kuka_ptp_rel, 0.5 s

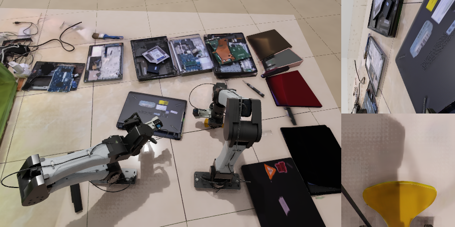R joints -1 102 58 -47 0 -82, 289 -234 15, -2 -1 -100, 99 -15 -1, 49. L joints -57 44 20 -19 -54 36, 226 133 145, 91 9 -41, -36 -32 -88, 52. Camera -163 -34 882, 50 2 -87, 5 -100 0

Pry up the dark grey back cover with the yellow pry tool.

R: PTP_REL {A1 0.00, A2 0.36, A3 -0.35, A4 0.69, A5 0.00, A6 -0.01}
R: GRIP(48.5)
L: PTP_REL {A1 0.00, A2 0.00, A3 0.00, A4 0.00, A5 0.09, A6 0.00}
L: GRIP(51.9)
